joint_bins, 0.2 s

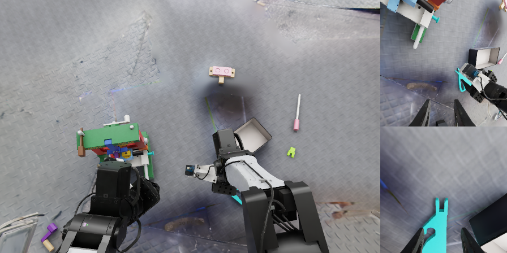R joints -8 105 45 -28 0 -71, 266 -199 58, 2 0 -100, 90 -44 2, 48. L joints -23 78 51 -38 14 -47, 272 6 212, 27 -38 -88, 29 -84 45, 32. Camera 165 -64 875, 34 -10 -93, -29 -96 0

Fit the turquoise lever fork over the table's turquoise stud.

130 138 125 140 129 129 128 128 128 128 128 128 128 88
